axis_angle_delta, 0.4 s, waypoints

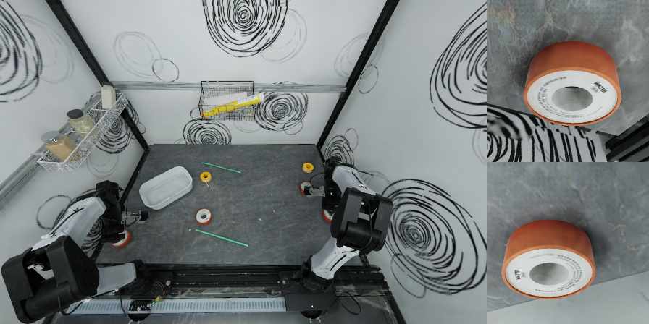R 291 -469 95, -10 -35 -93, 92 -39 5, 90. L 173 451 94, -11 36 -93, -92 -39 -4, 90. Camera -57 -54 802, 64 -1 -77, -1 -100 1

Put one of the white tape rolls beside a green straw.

right position: -0.9 0.1 -0.3; rotation: 0.12 0.98 0.13 2.5
left position: -0.7 -0.2 -0.1; rotation: -0.23 0.97 -0.10 2.0
